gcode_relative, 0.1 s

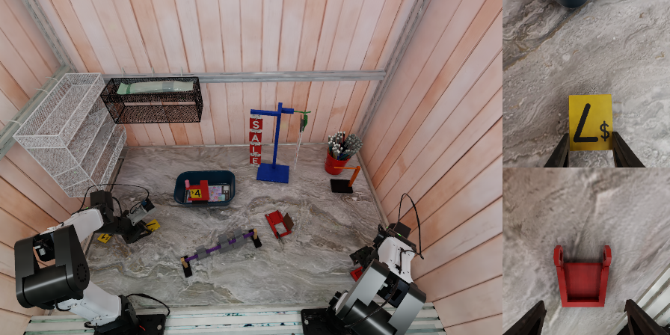R 125 -428 42, 1 -4 -100, -92 -39 1, 76. L 307 322 48, 32 -39 -87, -76 -65 1, 39. Camera -114 -51 893, 64 -2 -77, -3 -100 0

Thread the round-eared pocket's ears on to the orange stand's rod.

T1 G91 G1 X0.1 Y-0.2 Z-2.2 A0.0 B0.0 C0.0 S75.9
T2 G91 G1 X0.0 Y0.0 Z0.0 A0.0 B0.0 C0.0 S33.7
